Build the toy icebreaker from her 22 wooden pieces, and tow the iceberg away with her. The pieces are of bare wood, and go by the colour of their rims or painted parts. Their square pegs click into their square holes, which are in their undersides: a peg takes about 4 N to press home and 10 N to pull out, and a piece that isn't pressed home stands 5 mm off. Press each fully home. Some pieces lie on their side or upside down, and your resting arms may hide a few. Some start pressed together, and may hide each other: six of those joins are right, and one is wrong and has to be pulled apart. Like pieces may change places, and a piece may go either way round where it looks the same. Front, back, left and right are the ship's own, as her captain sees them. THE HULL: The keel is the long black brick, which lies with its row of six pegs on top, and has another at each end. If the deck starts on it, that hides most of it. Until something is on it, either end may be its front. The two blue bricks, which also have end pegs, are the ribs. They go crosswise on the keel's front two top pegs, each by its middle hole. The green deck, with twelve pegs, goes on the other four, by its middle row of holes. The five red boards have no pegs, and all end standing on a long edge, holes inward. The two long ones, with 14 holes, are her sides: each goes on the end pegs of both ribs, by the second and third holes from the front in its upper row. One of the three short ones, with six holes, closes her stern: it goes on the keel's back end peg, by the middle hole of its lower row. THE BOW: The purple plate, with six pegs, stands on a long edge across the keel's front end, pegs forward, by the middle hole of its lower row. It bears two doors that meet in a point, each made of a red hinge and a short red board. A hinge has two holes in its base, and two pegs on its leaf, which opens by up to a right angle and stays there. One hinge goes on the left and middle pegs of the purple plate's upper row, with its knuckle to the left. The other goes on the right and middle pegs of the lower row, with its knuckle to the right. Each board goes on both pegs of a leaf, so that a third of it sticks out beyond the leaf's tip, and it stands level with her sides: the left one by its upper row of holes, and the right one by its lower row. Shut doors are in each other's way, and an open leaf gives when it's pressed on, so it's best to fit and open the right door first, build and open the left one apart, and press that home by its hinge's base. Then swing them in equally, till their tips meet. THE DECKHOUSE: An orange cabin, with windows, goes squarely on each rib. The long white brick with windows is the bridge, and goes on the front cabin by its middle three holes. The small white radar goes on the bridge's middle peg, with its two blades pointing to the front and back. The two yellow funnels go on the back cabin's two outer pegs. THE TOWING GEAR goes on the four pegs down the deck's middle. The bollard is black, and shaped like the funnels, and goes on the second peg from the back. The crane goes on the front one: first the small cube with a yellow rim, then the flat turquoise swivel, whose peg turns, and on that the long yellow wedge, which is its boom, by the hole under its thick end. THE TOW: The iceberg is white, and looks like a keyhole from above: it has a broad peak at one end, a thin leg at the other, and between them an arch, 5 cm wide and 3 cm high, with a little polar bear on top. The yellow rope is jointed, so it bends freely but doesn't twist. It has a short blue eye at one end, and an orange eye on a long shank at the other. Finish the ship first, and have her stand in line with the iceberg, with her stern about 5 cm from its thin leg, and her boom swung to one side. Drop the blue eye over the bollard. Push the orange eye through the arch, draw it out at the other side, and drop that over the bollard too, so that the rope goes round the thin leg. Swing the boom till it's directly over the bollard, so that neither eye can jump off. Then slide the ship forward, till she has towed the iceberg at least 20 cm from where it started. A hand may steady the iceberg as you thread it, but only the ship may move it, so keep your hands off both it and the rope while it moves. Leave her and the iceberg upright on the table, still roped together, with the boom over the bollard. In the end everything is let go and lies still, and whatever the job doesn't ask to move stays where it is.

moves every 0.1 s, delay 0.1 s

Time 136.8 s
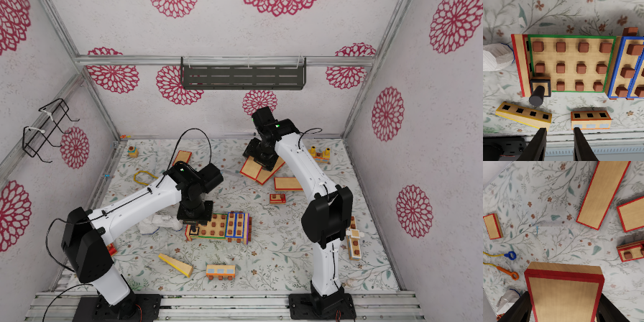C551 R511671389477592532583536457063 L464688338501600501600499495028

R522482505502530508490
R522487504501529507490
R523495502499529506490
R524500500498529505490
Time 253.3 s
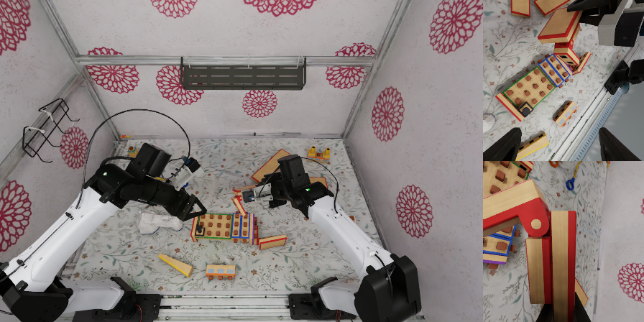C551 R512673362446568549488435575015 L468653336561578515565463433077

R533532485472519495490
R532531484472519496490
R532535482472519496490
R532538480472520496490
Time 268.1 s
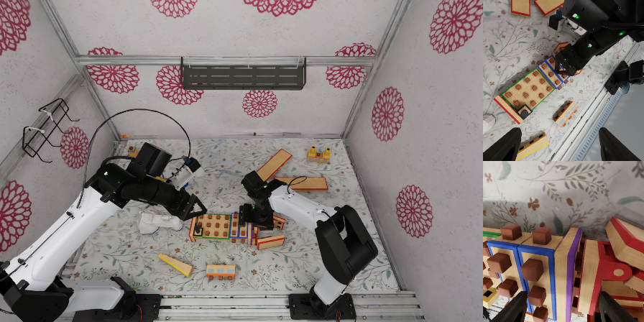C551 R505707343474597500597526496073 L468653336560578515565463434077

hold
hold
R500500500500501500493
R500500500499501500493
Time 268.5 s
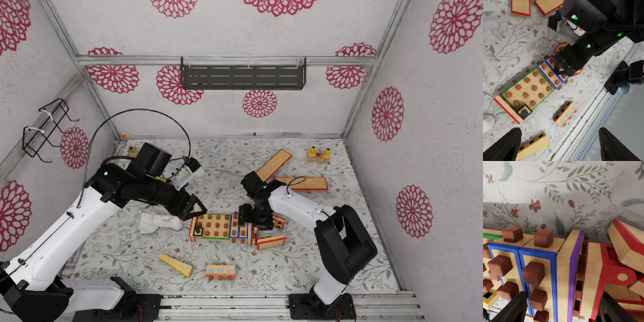C551 R505707343474597501596526496072 L468653336560578515565463434077

R500500500499501500486
R500499500500501500486
R499499500500500500486
R500499501500500500486
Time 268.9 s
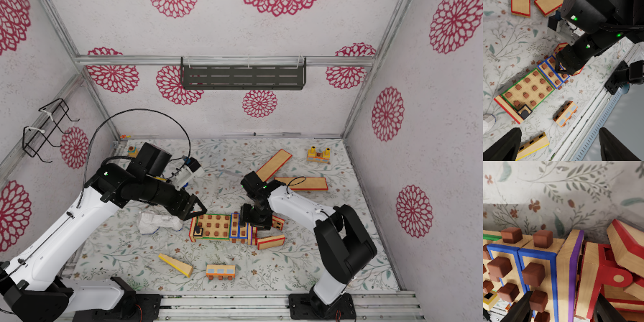C551 R504707343474596501596526495058 L468653336560578515565463434077

R501499500500500500486
R500499501500500500493
R500499501500500500493
R500499501500500500493
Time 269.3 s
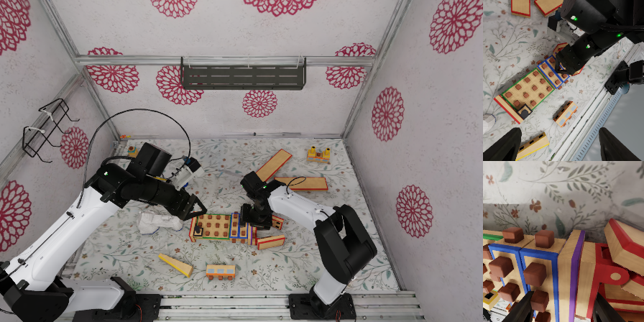C551 R504707343474596501596526495058 L468653336560578515565463434077

hold
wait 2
R500499501500500500514
R500499501500500500511
R500499501500500500507
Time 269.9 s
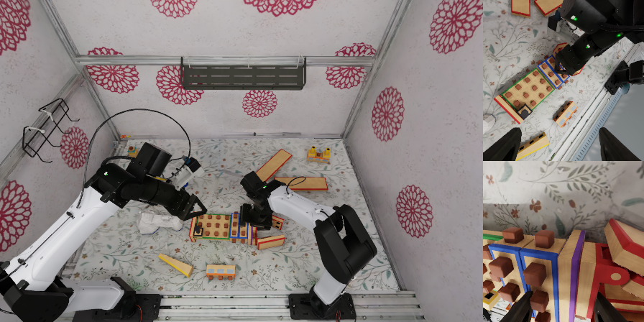C551 R504707343474597501596526495069 L468653336560578515565463434077

hold
hold
hold
R504490500
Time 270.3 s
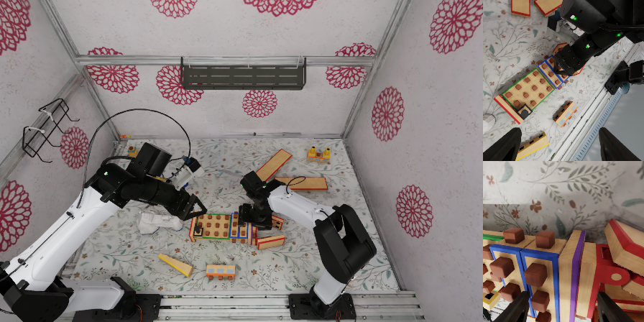C551 R504707343474596501596526495069 L468653336560578515565463434077

R507480500
R508472499
R510467499
R509471512503503498500
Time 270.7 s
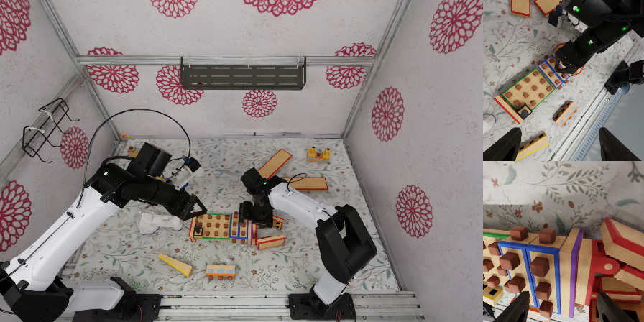C551 R506702344474597500597525494069 L468653336560578515565463434077

R507478526505506496500
R505485538506509493500
R506496528503508493500
R508501529502510492500
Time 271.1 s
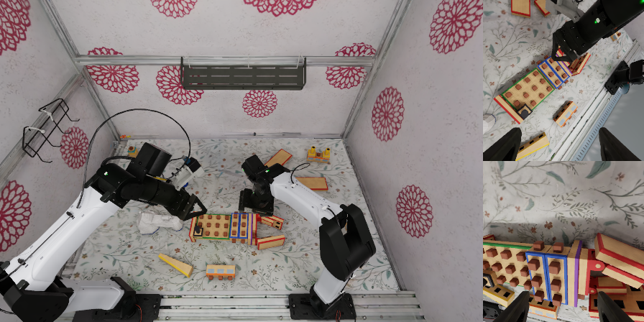C551 R505695355478597508597523490069 L468653336560578515565463434077

R510500531503511492500
R509496542505513491500
R508497533504511493500
R511501532504511492518
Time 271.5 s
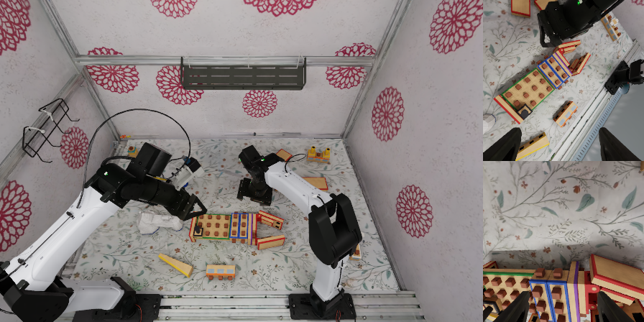C551 R506694364484598513597518483069 L468653336560578515565463434077

R513504533504512492518
R514505542505514491511
R512504532504512493500
R514506532505512492500
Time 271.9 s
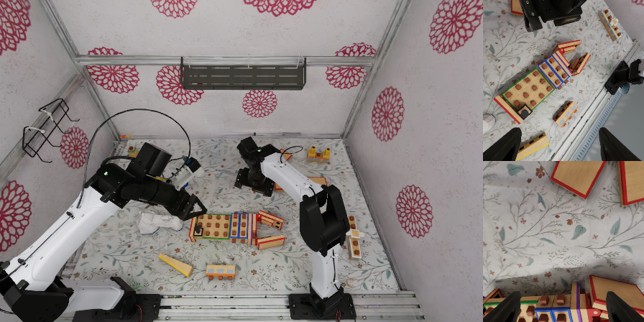C551 R508695375492598518595513473086 L468653336560578515565463434077

R515507533505513491500
R516508542507514491500
R515508531505512493500
R518510529505512492500
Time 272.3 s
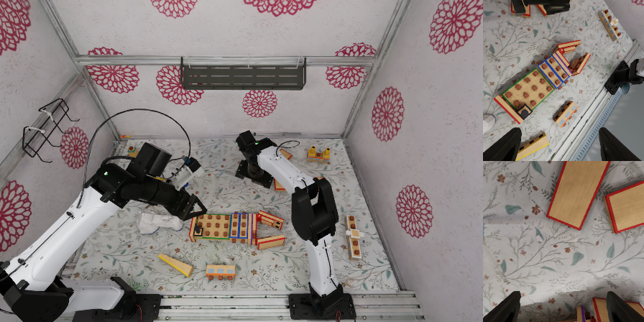C551 R511697388502597524592507462087 L468653336560578515565463434077

R519510532506513492500
R519512541508514491500
R523518542508516490500
R525521540508516490500
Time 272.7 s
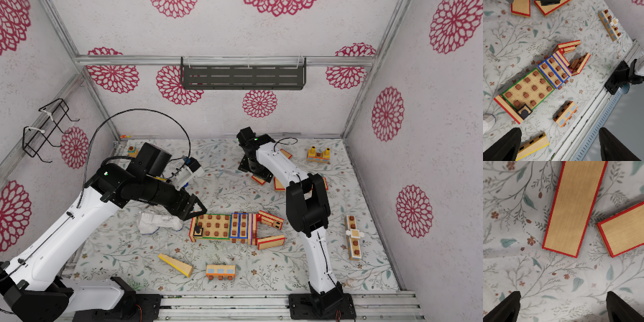C551 R515701399512595529588504452087 L468653336560578515565463434077

R524520536508515490500
R520514528507512492500
R518511524508511493500
R516510521507509494500
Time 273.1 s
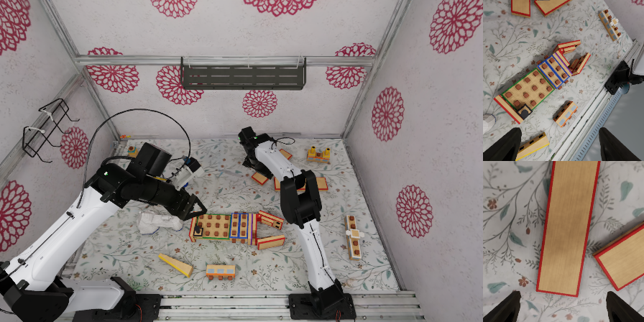C551 R521707407522592531582499443087 L468653336560578515565463434077

R515510521507509495500
R514510520507508495500
R513509516506507496500
R511507514505506496500
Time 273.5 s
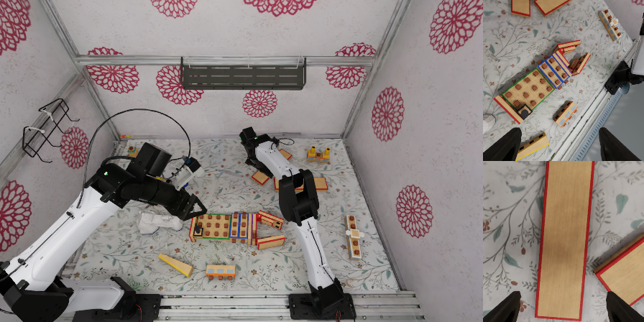C551 R524710411528590533578499438087 L468653336560578515565463434077

R509505514505506497500
R509506514505506497500
R510507511504506496500
R511507510504505496500
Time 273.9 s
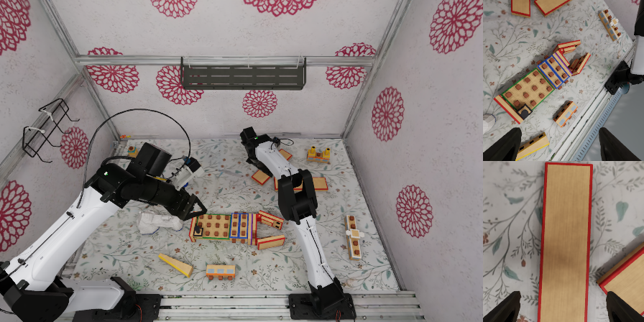C551 R525711414530589535576499435087 L468653336560578515565463434077

R509505509503504497500
R508504507503503498500
R506503506503503498500
R505503504502503498500
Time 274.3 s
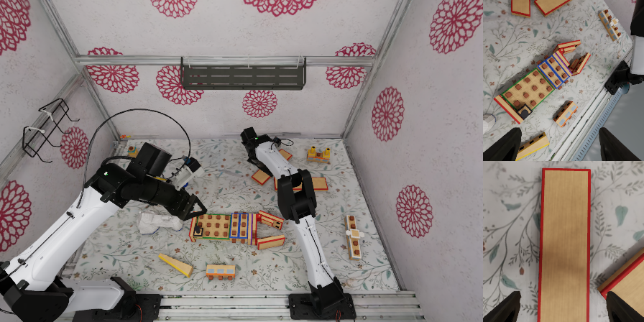C551 R526712415532588535575499434087 L468653336560578515565463434077

R505503503502503498500
R505503503502502498500
R504503503
R503504502
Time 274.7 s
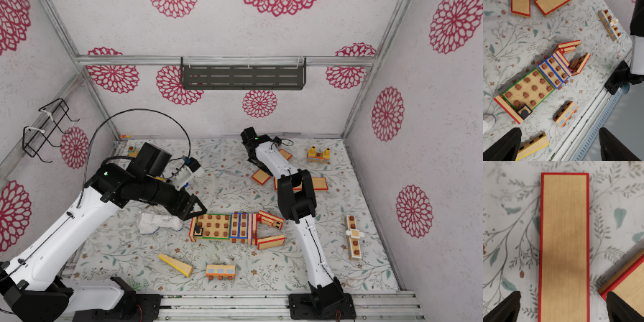C551 R526711416533587536574500433087 L468653336560578515565463434077

R503504500
R502505499
R501504498
R500503498
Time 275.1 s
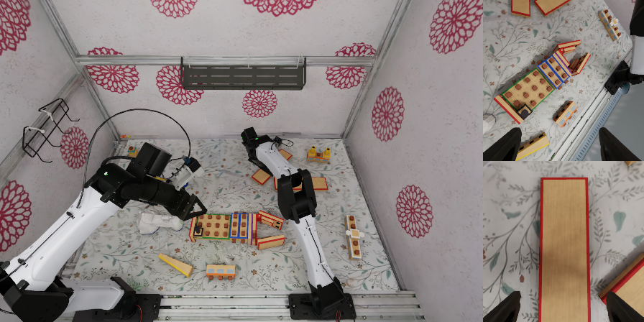C551 R527712416534587537574500433087 L468653336560578515565463434077

R500501499
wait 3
R502506503
R504511505
R505514507
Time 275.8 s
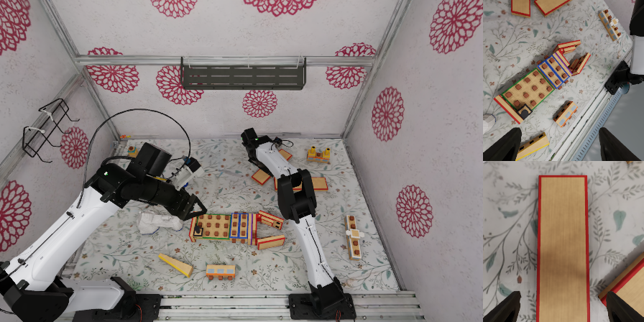C551 R527713417534587536574500432087 L468653336560578515565463434077

R505514506
R503512505
R501509505
R501508505
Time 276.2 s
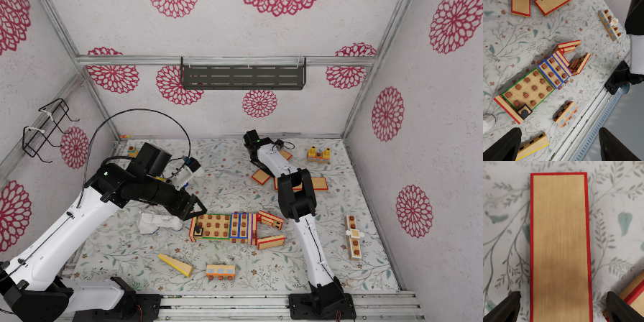C551 R529718418535587536572499431087 L468653336560578515565463434077

R501508505
R502509504
R501507503
R500504502
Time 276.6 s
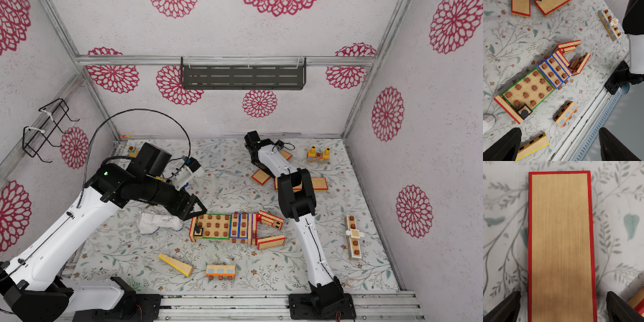C551 R530720419535587536572500431087 L468653336560578515565463434077

R498502501
R498501501
R498501501
R498501501
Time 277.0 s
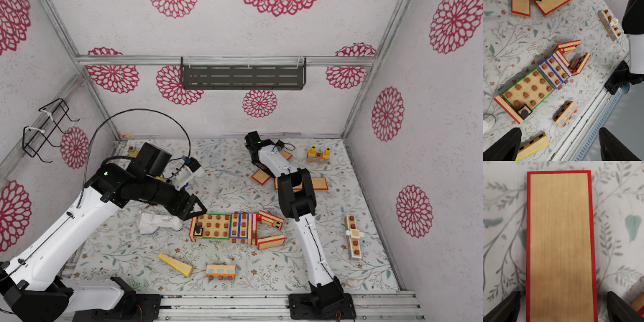C551 R530720419535587536573499431087 L468653336560578515565463434077

R498501501
R498500501
R498499501
R498499501
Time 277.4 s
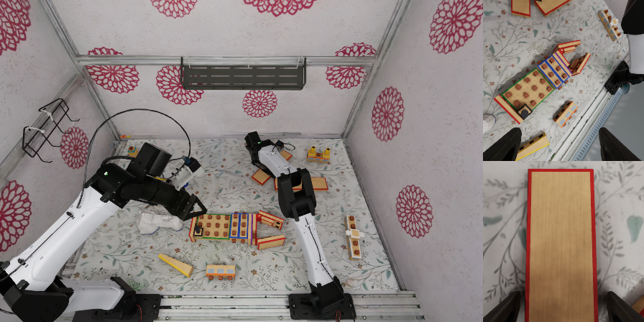C551 R530721419535587536574498432087 L468653336560578515565463434077

R498499501
hold
hold
hold
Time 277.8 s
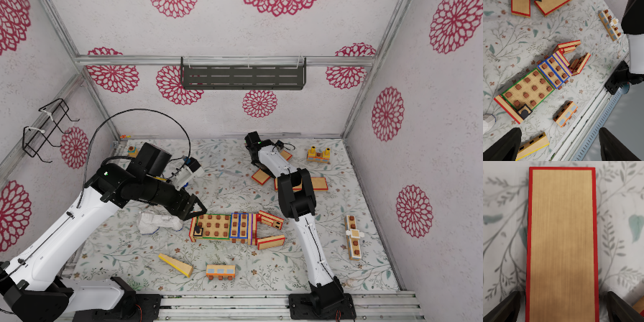C551 R530721419534587536574499433087 L468653336560578515565463434077

hold
R500499501500501500460 L501501500505506502460
R500499500500501500460 L502502501511512503460
R500500499500501500460 L502503501515517505477
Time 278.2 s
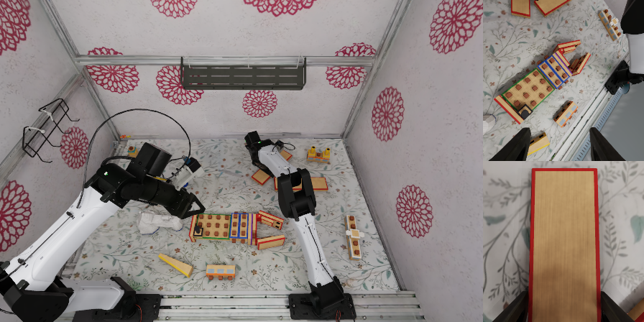C551 R530721420534587536574499433066 L468653336560578516564464432049

R501500498500501500460 L503504502518520506500
R501500498499500500460 L503505502519521506500
R501500498499500500460 L503506502520522507500
R500485497 L503506501520523507500
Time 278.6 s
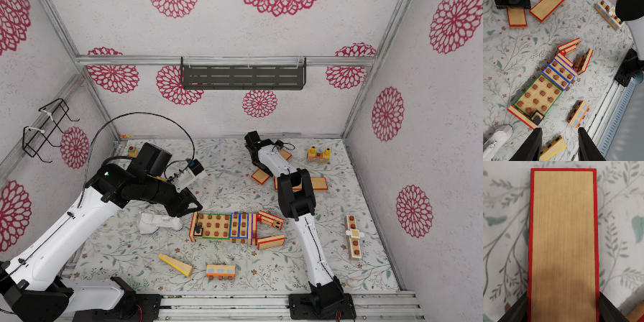C551 R530721420534587536574500433063 L468654337559579518552480417036

R499470497 L503505501521523507500
R488462491498494504490 L503504501520522506500
R478460486497490508490 L503503501519522506500
R477467483496489509490 L502501500516518505500
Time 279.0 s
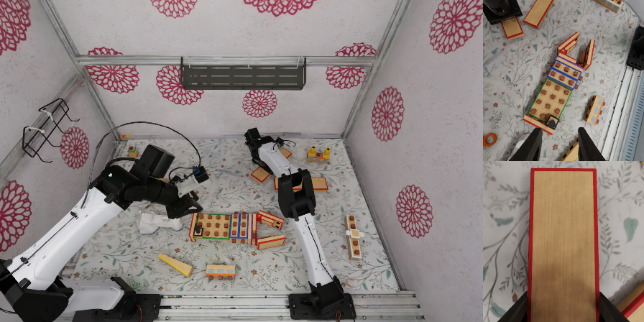C551 R529717419532588535575499433063 L468655338558579519537495407036

R471463478496485511490 L503501500517519505500
R463459475497482514490 L503502500518520506500
R458459470498479516490 L503503499519521506500
R455458469498478518490 L503502499519522507500
